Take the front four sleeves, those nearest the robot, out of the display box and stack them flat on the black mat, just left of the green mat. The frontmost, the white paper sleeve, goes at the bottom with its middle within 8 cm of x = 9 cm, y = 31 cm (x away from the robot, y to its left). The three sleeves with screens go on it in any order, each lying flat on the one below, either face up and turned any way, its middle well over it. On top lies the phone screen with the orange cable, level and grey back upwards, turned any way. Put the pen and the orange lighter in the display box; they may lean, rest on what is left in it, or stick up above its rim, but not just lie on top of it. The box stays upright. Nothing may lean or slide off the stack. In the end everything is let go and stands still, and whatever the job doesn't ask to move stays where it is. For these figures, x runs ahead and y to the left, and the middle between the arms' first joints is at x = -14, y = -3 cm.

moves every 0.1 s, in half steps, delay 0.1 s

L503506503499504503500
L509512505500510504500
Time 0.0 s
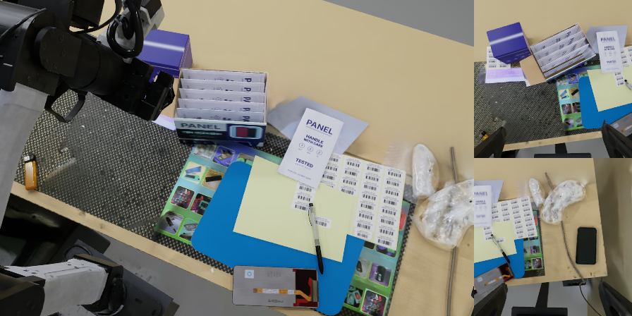C566 R584622264523588542588500452092 L466623333524588540587499450092

L519528514500522509489
L527538521500534515489
L534548527500542520486
L536552528501548522490
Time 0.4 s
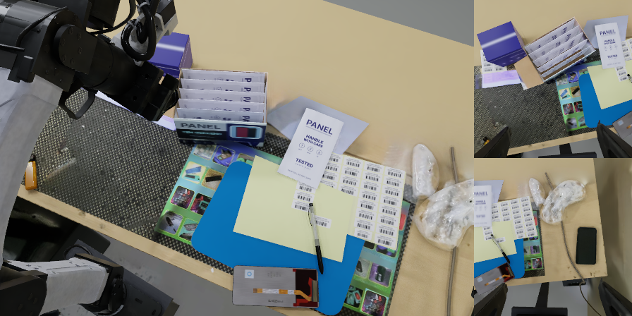C566 R584622264523588542588500452092 L470629336524590535580502440077

L536552528501552522486
L535550526501552523490
L536550528501554523486
L536552528503554523490
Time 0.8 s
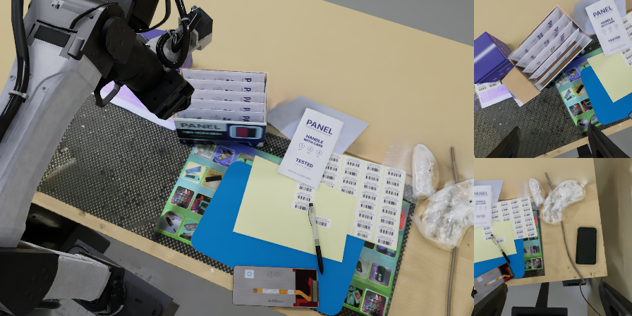C566 R584622264523588542588500452092 L476638340522594527562507422059

L535552531503554523486
L534552529503554523491
L534552529501554523486
L535550531502554521490
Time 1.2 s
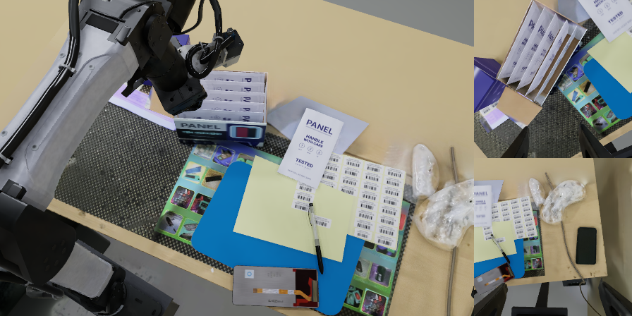C566 R584622264523588542588500452092 L481646343518596521542511410044

L539546533504554520486
L540540537506554519490
L541534539505552517487
L536528539506546515492
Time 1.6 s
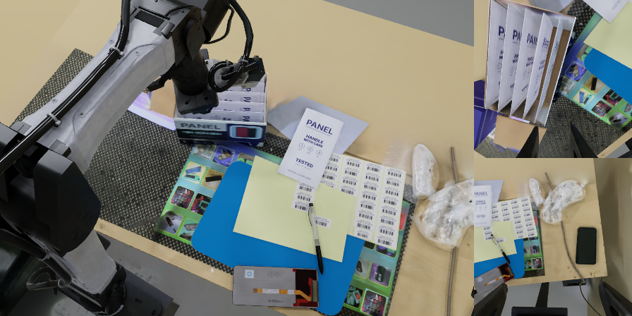C566 R584622264523588542588500452092 L486658346511599512517510402026

L528516534508536509500
L521514528507528506500
L517510525504520505500
L517510523504516505500
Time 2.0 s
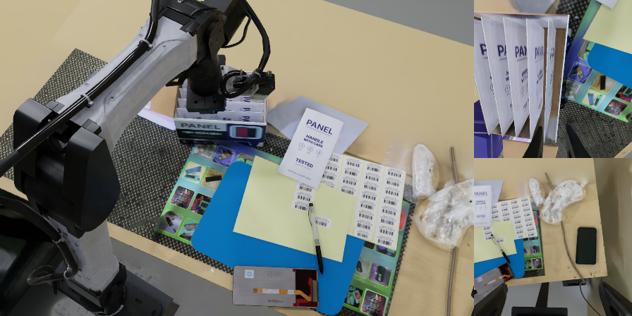C566 R584622264523588542588500452092 L489664349506599509500509400020

L518510521503512503500
L515506520503510501500
L515498520504508500500
L514498518504508500500
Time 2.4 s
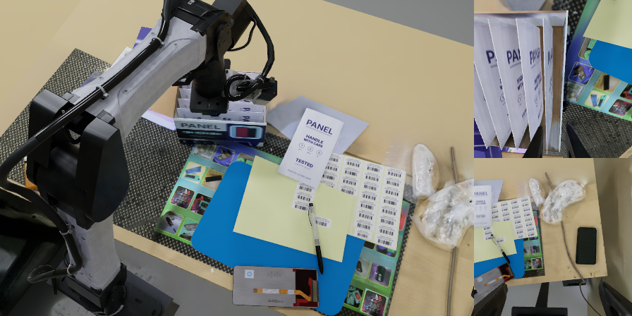C566 R584622264523588542588500452092 L490668350504600506495507400020

L513500516504506498500
L513504516502506499500
L512502517
L512496517504504498500
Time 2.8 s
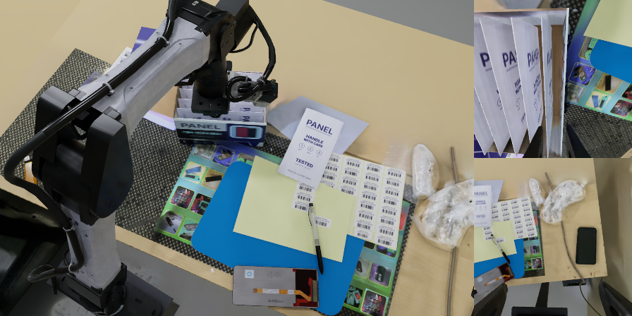C566 R584622264523588542588500452092 L490670350502600504494504400020

L512490517506504498500
L512488517507504497500
L511488515506504498500
L511488515506504498500
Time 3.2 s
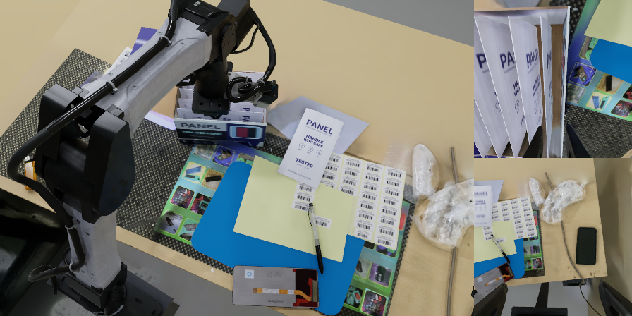C566 R584622264523588542588500452092 L490670350502600505494505400020

L509490511506504498500
L507496506
L503498503
L503498503
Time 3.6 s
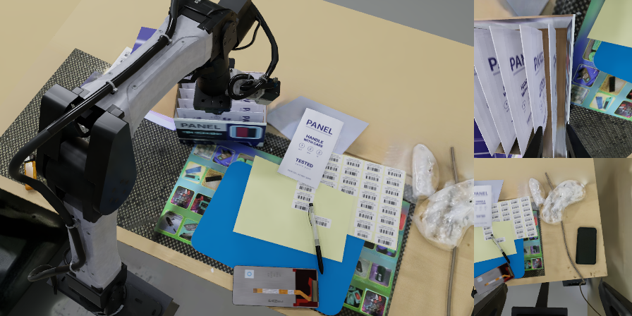C566 R584622264523588542588500452092 L491669351503600506492507401020

hold
hold
hold
hold
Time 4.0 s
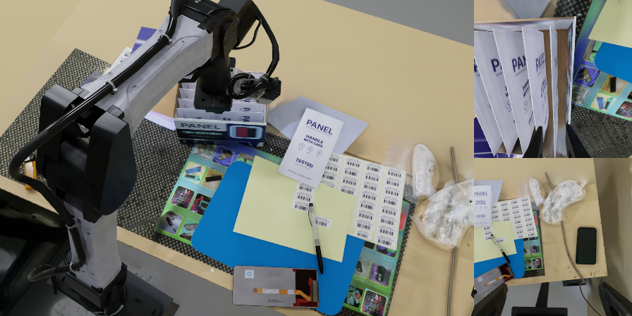C566 R584622264523588542588500452092 L491669352503600507492507401020

L501506502
L502512504
L502516504496500502500
L499520498494500502500
L498520496493500503500
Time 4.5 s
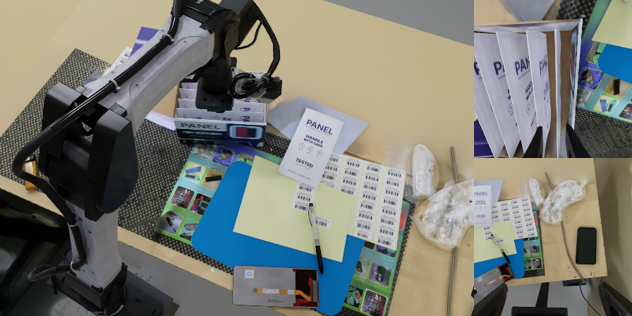C566 R584622264523588542588500452092 L492671353503600507492507401020

L498516494494498502500
L498516494494498502500
L498516494494498502500
L498518494493500503500
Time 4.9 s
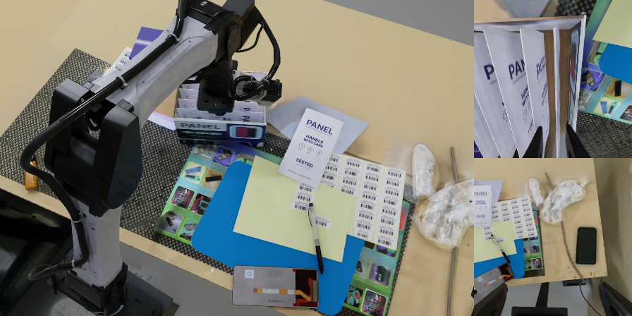C566 R584622264523588542588500452092 L492673353502600505492505400020

L498520494493498503500
L498520494493498503500
L496516495494498502500
L498510494
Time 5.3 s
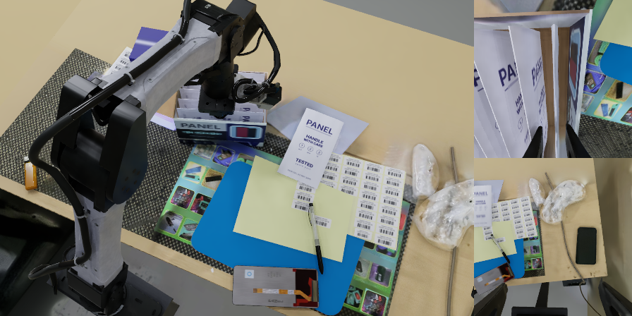C566 R584622264523588542588500452092 L492676353500600502492502400020

L498508494
L498508494
L498506494
L495508493
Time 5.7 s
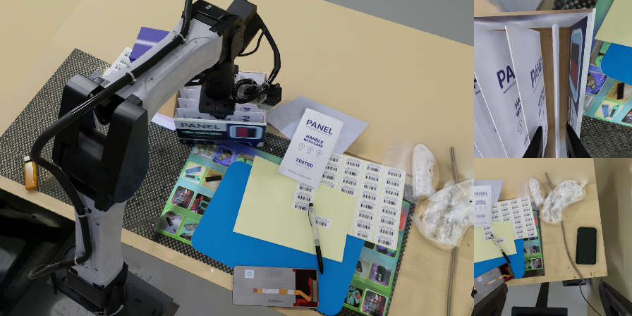C566 R584622264523588542588500452092 L492677353500600502492502400020

L495508493
L495508493
L497506493
L495508493
L495506493
L497506493
L498504494
L498502496
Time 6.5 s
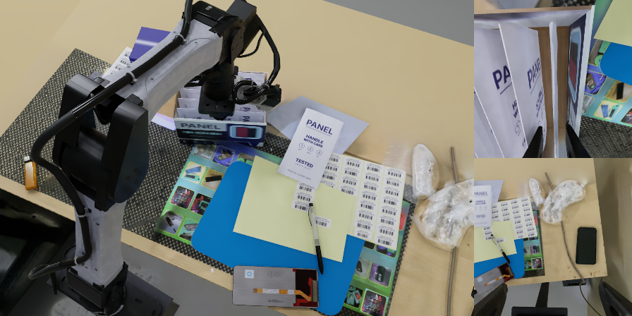C566 R584622264523588542588500452092 L492677352500600501492501400020

hold
L499500498498500501481
L499500498498500501481
hold
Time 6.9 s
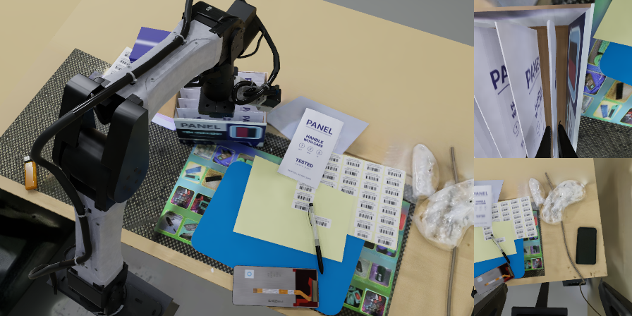C566 R584622264523588542588500452092 L492677352500600501492501400004

hold
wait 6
L501492502
L501486502504500498498
L500468500507500495498
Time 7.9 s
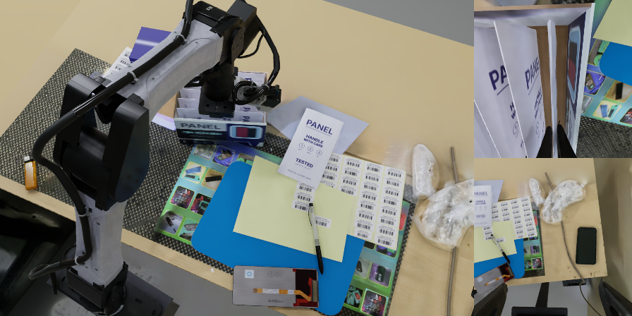C566 R584622264523588542588500452092 L492678352499600500492500400004

L499452498510500493498
L498426496516500491498
L498402494521502489498
L498378496526502484498
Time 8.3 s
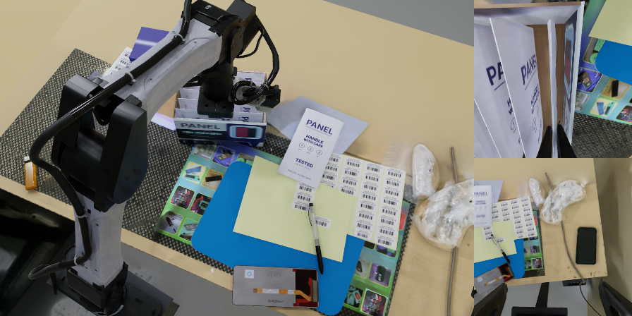C566 R584622264523588542588500452092 L491675351500600501492501400004

L497368497530500483498
L497366497531500482498
L497366493531500482498
L495374483532500484498
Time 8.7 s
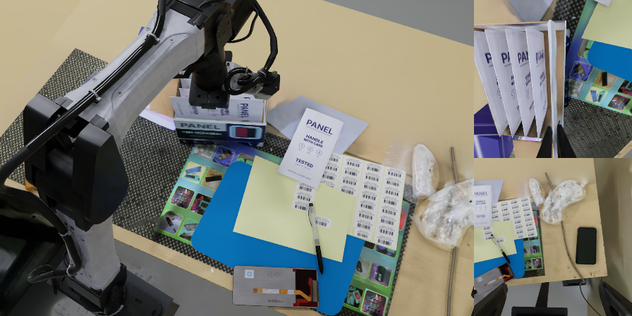C566 R584622264523588542588500452092 L490660350506599510492511401004

L493384475535500485498
L495408469530500489498
L492432466525498493498
L490466476514498498498
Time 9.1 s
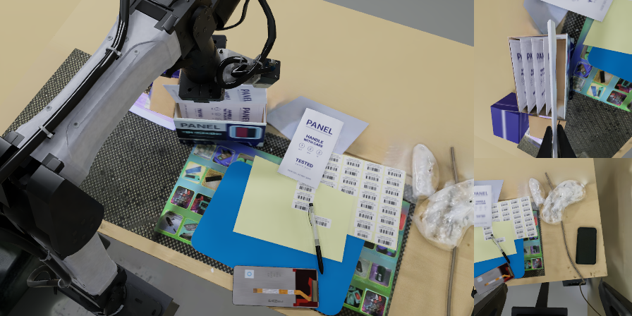C566 R584622264523588542588500452092 L490645346513596523493524403004

L491482489511496500498
L492488497509498500498
L492486497509498500498
L494484496508498499498
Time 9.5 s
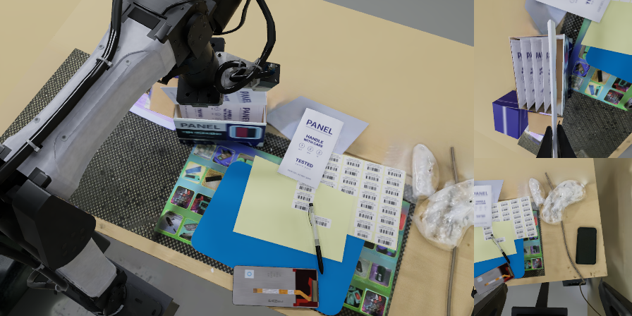C566 R584622264523588542588500452092 L490643344513596525494526404004

L494484496508498499498
L496484495508500499498
L497488497
L497494499
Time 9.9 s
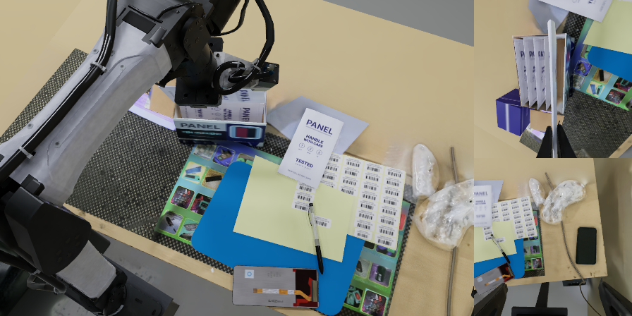C566 R584622264523588542588500452092 L489641344513595529494530405004

hold
hold
L489504494503496501498
L477508486506494504498
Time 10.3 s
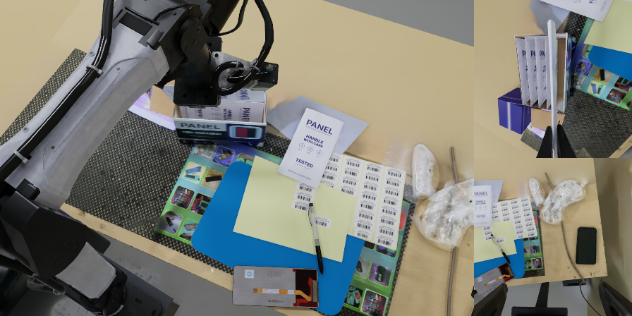C566 R584622264523588542588500452092 L489642344513595529494530405004

L455508472513486505498
L438508462520482506498
L439506465518482507498
L435506465519480509498
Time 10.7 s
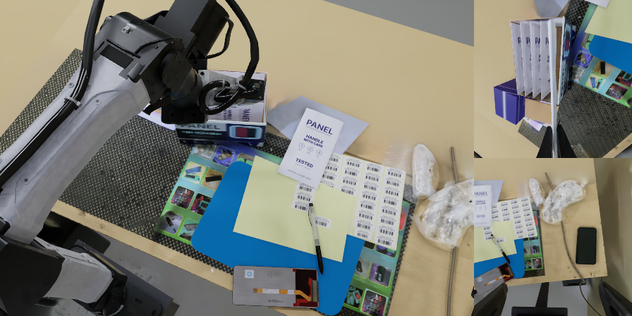C566 R584622264523588542588500452092 L482644339509593537499537407004

L433514466522476510498
L429516463521476513498
L425512463523474512498
L422512466524474511498
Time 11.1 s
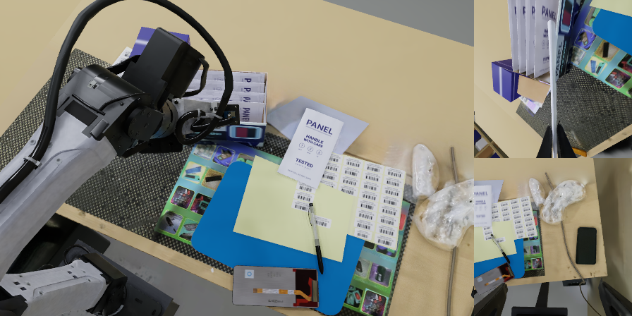C566 R584622264523588542588500452092 L470646330500587549507549413004

L424514466523474512498
L424514466523474514498
L424514466525472513498
L425514467525472513498
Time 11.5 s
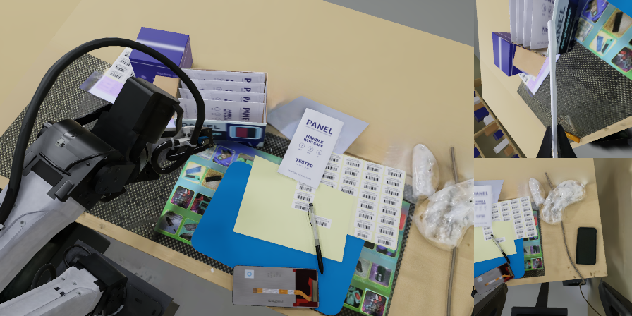C566 R584622264523588542588500452092 L460649324491581558513559420004

L430526474527470512498
L437542480530470513498
L451538487521474513498
L465544500521474513498
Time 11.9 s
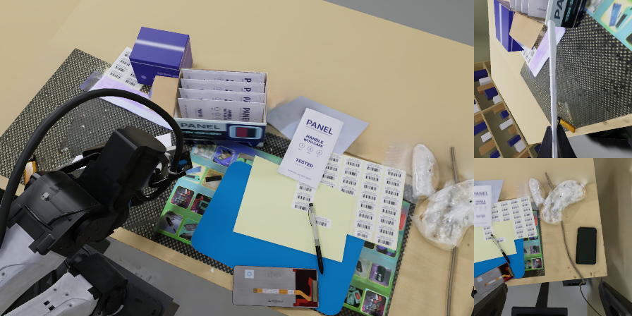C566 R584622264523588542588500452092 L449656317479570568519571432004

L481556511522474510498
L482572508520474511498
L482574508521474513498
L484572509523474512498
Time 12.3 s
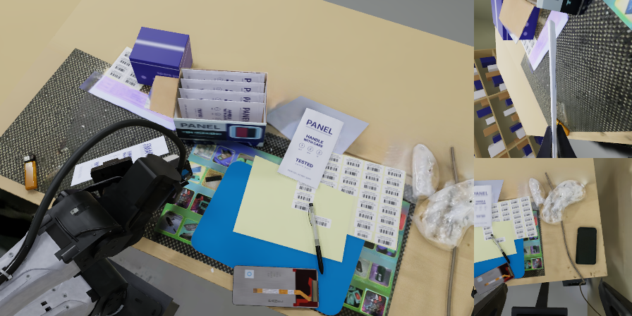C566 R584622264523588542588500452092 L448666319472563572522578441004

L484566509520476511498
L483546507517478510498
L485534505515482509498
L487528506512486508498
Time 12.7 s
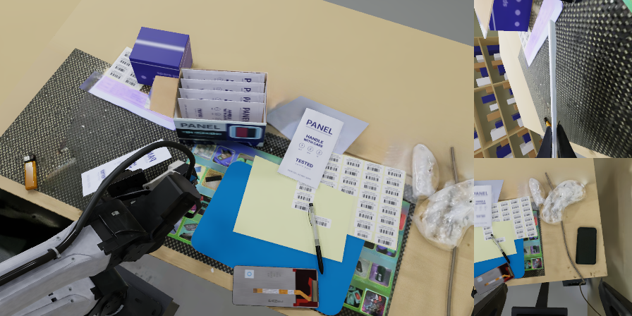C566 R584622264523588542588500452092 L448678320462555574524583450004

L488528503509488507498
L490522502509490507498
L492518501507492506498
L492514501507494506498
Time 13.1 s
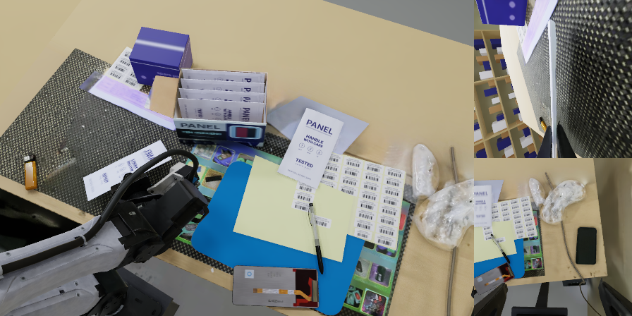C566 R584622264523588542588500452092 L447683321459552574525585454004

L492512501505494507498
L491514500503494507498
L492514501503496507498
L492512501504496505498
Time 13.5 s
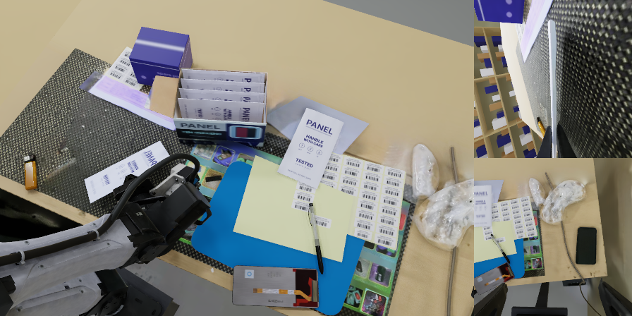C566 R584622264523588542588500452092 L447686321457551575526586456003

L491506500502498506498
L491500500501498508498
L493500499501498506540
L494500501501498506540
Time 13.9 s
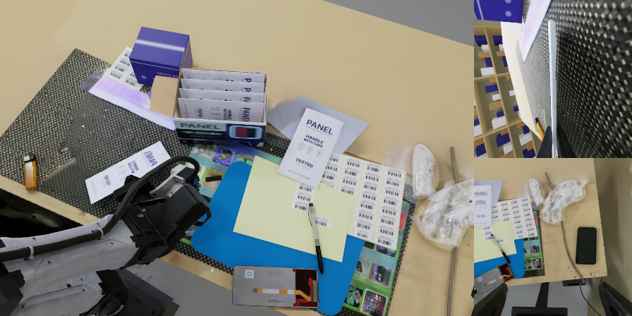C566 R584622264523588542588500452092 L447686321457550575526587457011

L494500501501498506540
L496498500500498504519
L497498499502498504510
hold
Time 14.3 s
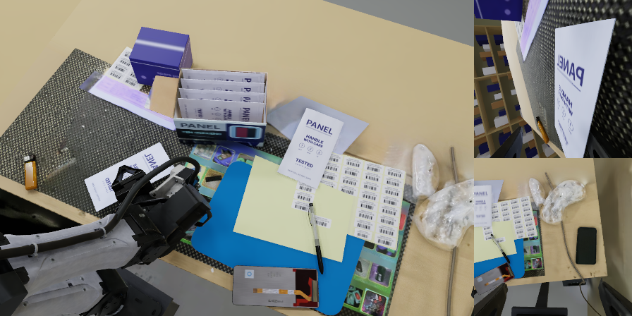C566 R584622264523588542588500452092 L446686321455549575524587457059

hold
hold
hold
hold
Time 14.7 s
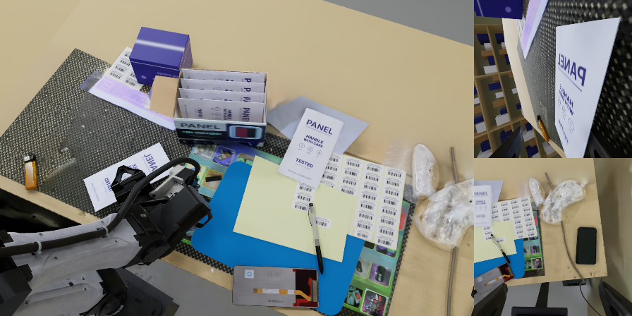C566 R584622264523588542588500452092 L446686321454548575524588458060

L503498503
L503498503
L503498503
L503498503
L503498503
L503498503
L503498503
L503496503
L503496503
L501498502
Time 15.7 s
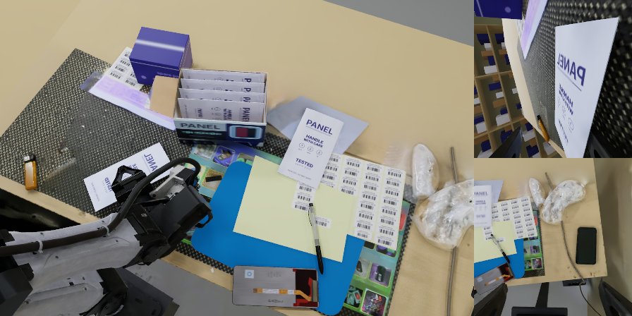C566 R584622264523588542588500452092 L446686321454548575524588458060

hold
L505500491
L511500484
L524492474498500496500
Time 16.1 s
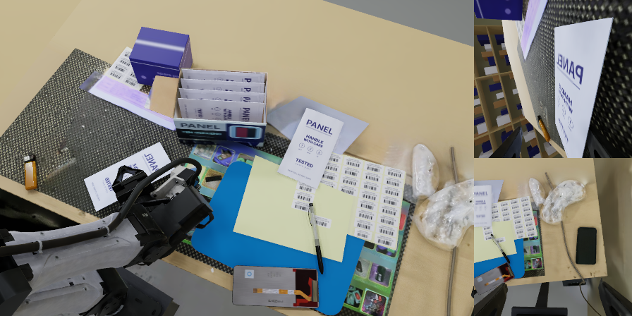C566 R584622264523588542588500452092 L447686320454549575522587456060

L533484470500500491500
L544466490496502482489
L549454507489506474489
L551438526476514475482
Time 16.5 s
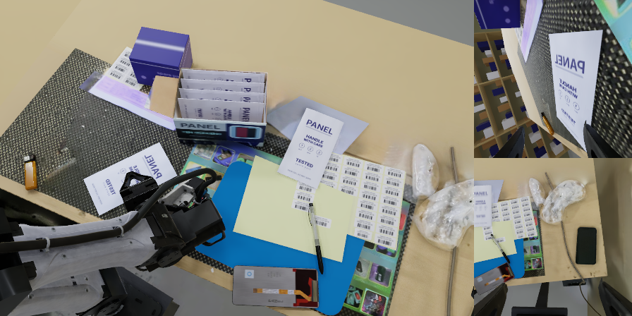C566 R584622264523588542588500452092 L452682317457551574519586452053

L548432536464522483488
L546436541455530491484
L551442541450538496489
L558462542449542494490
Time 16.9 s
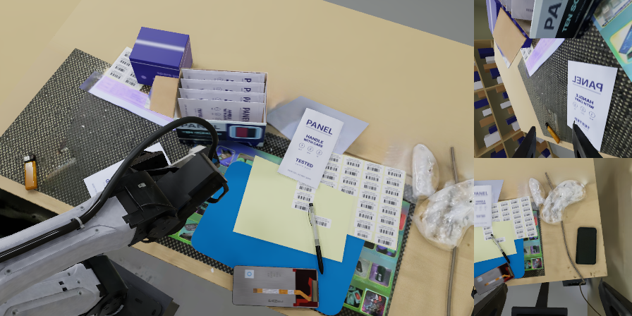C566 R584622264523588542588500452092 L459668324468565569527576441031

L566478546451542493495
L551500528461536495500
L555508531462534493500
L556508539461532491500
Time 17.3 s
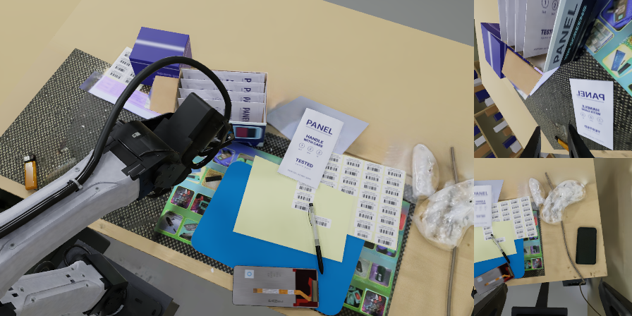C566 R584622264523588542588500452092 L468662333481580557518560422024

L554508538467526490500
L556508539467528488500
L560506542463528486500
L554506540469524485500
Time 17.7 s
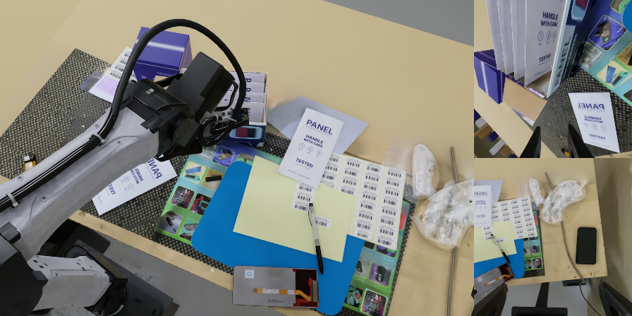C566 R584622264523588542588500452092 L475662340487587547511548413024

L556508539469526485500
L560506542465528485500
L554504540469524485500
L553510536471524484500
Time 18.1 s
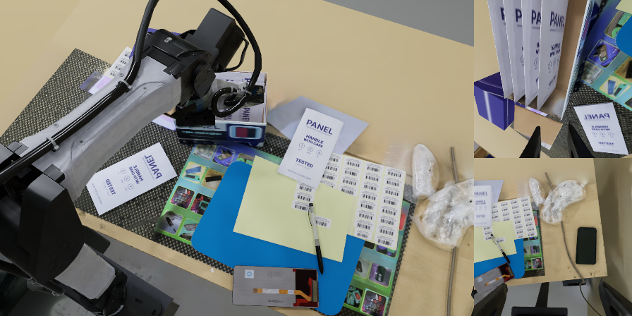C566 R584622264523588542588500452092 L483661350496594532503533406024

L549510531472522486500
L547512534474520485500
L535514520479516487500
L527520512483512490500
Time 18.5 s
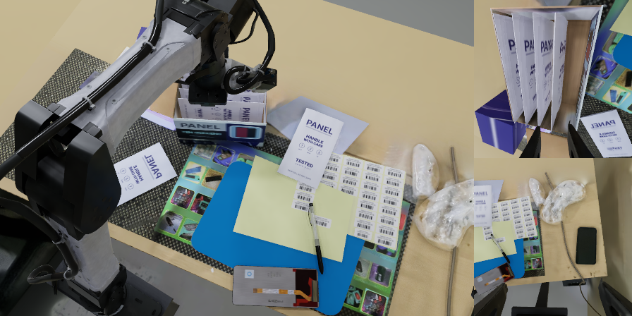C566 R584622264523588542588500452092 L490662356501598522496522402024

L520522506482510493500
L518528507482508493500
L513530505482506495500
L512526503484506494500
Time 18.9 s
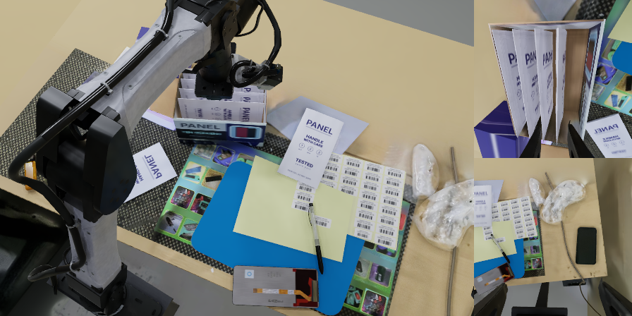C566 R584622264523588542588500452092 L492664358502599516493516402024

L509522500487504495500
L506524499489502496500
L505526496489502496500
L503524497489502496500
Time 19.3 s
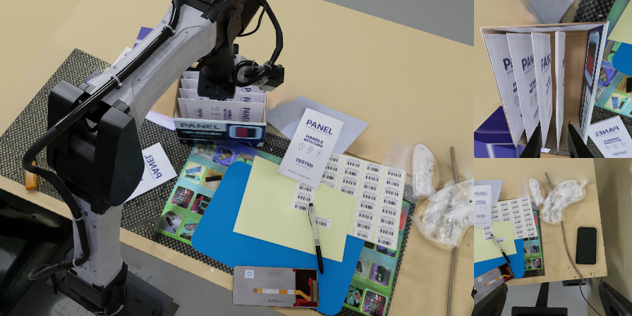C566 R584622264523588542588500452092 L493667358502599513492513401024

L502520495489502496500
L502518495489502496500
L502514495491502495500
L503514497491500495500
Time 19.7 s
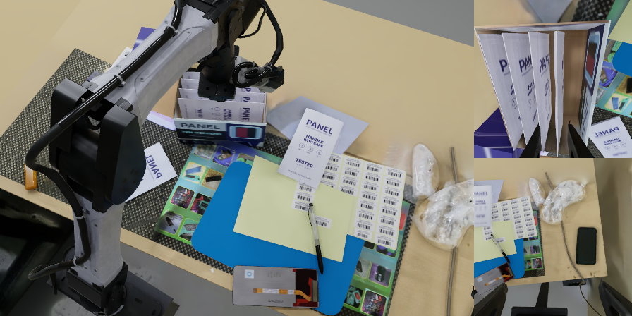C566 R584622264523588542588500452092 L493668358501599512492512401024

L503512497491500495500
L503510497494500496500
L503506497
hold
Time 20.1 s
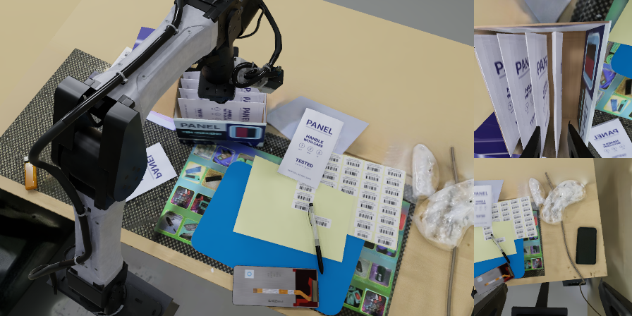C566 R584622264523588542588500452092 L493669358503600509492509401024

hold
hold
hold
hold
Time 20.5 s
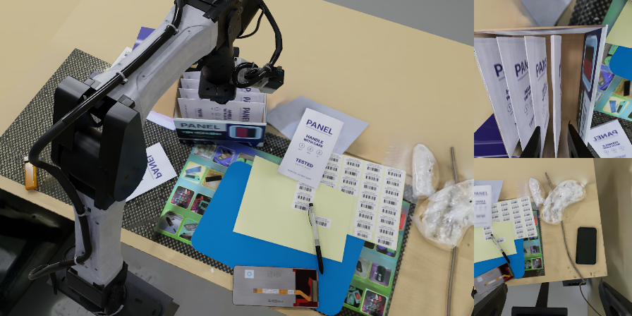C566 R584622264523588542588500452092 L493669358504600508492509401024

L497506499498500501500
L497512499496500502500
L497516499
L499522498494500502500
L498526496493500505500
L498526496493500505500
L498524496493500505500
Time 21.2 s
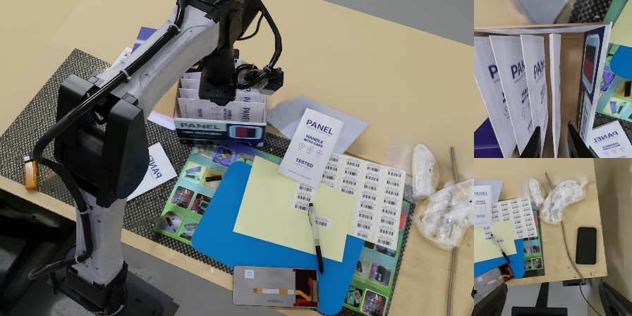C566 R584622264523588542588500452092 L493671358503600506492507401024

L499522498495500504500
L499522498494500502500
L499522498494500502500
L499522498495500504500
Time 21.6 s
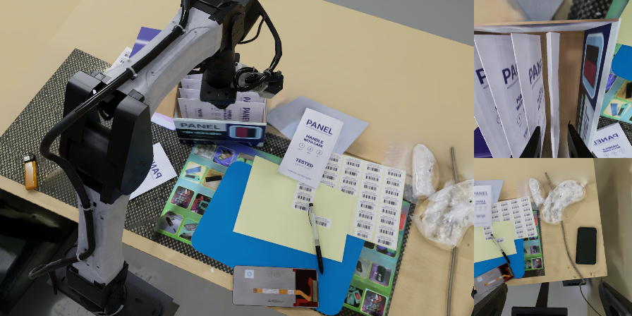C566 R584622264523588542588500452092 L493674358501600504492504400024

L499522498495500504500
L499518498
L499514498497500503500
L499512498
